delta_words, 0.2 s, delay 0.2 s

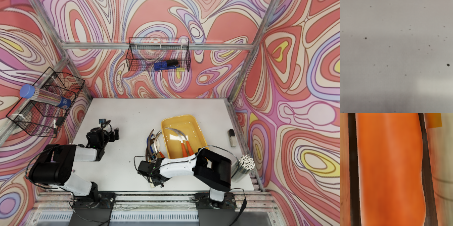R -41 865 255, 1 98 20, 89 -10 44, 30. L -378 798 524, -4 45 89, 100 0 4, 93. Camera 883, 0 77 64, 100 0 0

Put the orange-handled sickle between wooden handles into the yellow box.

R left 2 down 2 away 1 ccw 1 close 1 L right 0
